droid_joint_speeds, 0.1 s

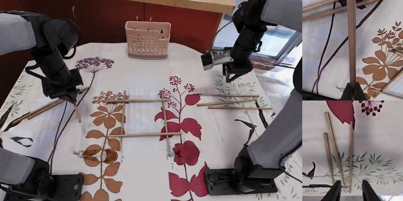R joints -5 101 83 -71 1 -93, 327 -303 112, 1 0 -100, 100 -3 1, 32. L joints -13 86 65 -69 1 -37, 246 227 102, -2 0 -100, 41 -91 -1, 6. Camera -80 -2 545, 58 -4 -82, -4 -100 2

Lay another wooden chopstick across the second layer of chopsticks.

[-0.13, 0.04, 0.02, 0.02, 0.00, -0.14, 0.64, -0.14, 0.06, -0.03, 0.08, 0.00, 0.38, 1.00]
